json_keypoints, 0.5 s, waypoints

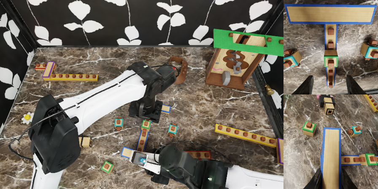R 141 -2 89, 37 66 -65, 93 -29 23, 31. L 281 -3 100, 0 -1 -100, -25 -97 1, 56. Camera 1 5 712, 53 1 -85, 0 -100 -1
{"right": {"points": [97.2, -81.4, 167.1, 117.7, 5.5, 83.0, 164.9, -9.3, 94.6]}, "left": {"points": [281.1, -2.3, 220.3, 271.3, -40.1, 100.6, 290.4, 33.6, 100.0]}}

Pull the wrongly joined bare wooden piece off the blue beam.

{"right": {"points": [104.4, -64.1, 147.4, 136.0, 23.9, 71.5, 154.8, 18.5, 75.7]}, "left": {"points": [281.0, -3.0, 220.7, 271.0, -41.0, 100.9, 290.6, 33.8, 100.5]}}
